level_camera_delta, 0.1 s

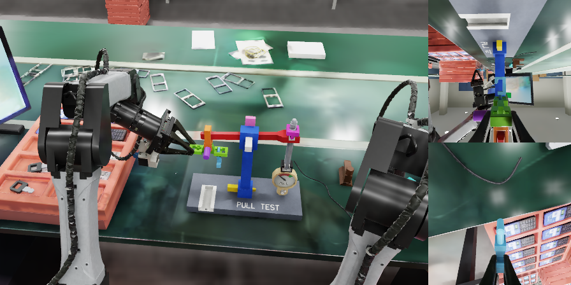R 347 656 468, 13 97 -19, 95 -17 -25, 9. L -57 570 658, 85 51 -10, 12 0 99, 24. Camera 730, 0 64 76, 100 0 0

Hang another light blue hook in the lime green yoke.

R485493495498477483491 L500500500500500500476
